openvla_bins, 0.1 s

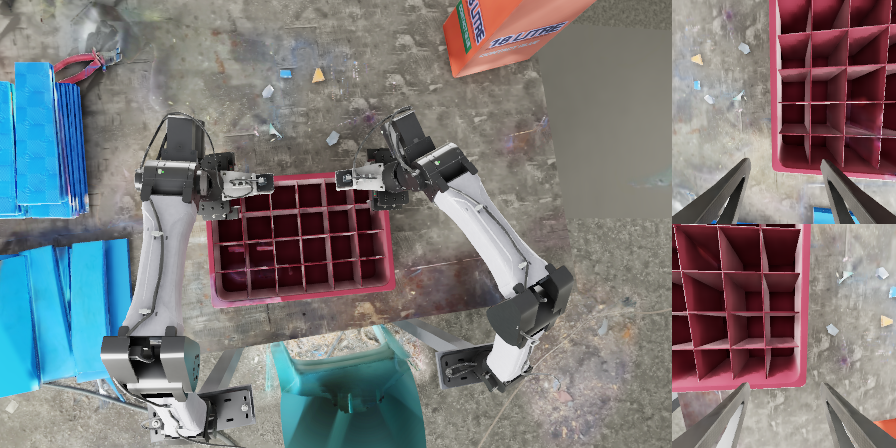R 72 -85 873, -41 4 91, -8 -100 1, 73. L -202 -71 824, 22 -4 97, 6 100 3, 73. Camera 1053, 13 -8 -99

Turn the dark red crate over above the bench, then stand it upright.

128 128 129 128 129 128 205 128 128 129 128 128 128 205
